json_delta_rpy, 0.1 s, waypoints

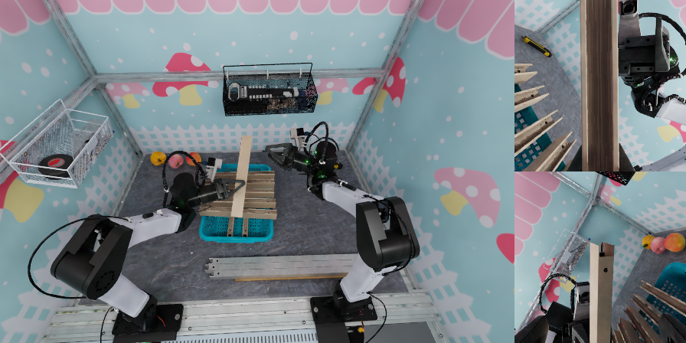R 430 -94 296, 42 91 5, 49 -18 -85, 86. L 343 10 234, 32 -95 0, -50 -17 85, 19. Camera -90 -22 795, 65 -3 -76, -4 -100 1

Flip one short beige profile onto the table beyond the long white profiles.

{"right": {"position": {"x": 0.9, "y": 15.5, "z": 17.0}, "rotation": {"roll": 3.9, "pitch": -0.1, "yaw": 4.4}, "grip": 0.90}, "left": {"position": {"x": 4.6, "y": -4.1, "z": 37.3}, "rotation": {"roll": -7.9, "pitch": -2.4, "yaw": 1.5}, "grip": 0.00}}
